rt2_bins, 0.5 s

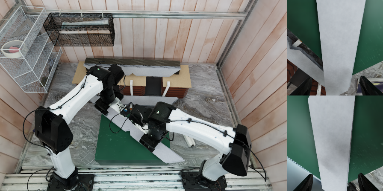R 136 -69 167, 2 2 -100, 76 -65 0, 73. L 301 126 169, 1 -1 -100, -78 63 -1, 74. Camera -123 -11 898, 56 -2 -83, -2 -100 1

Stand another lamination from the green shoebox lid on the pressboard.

0 127 128 127 129 128 128 49 128 128 128 128 127 128 49
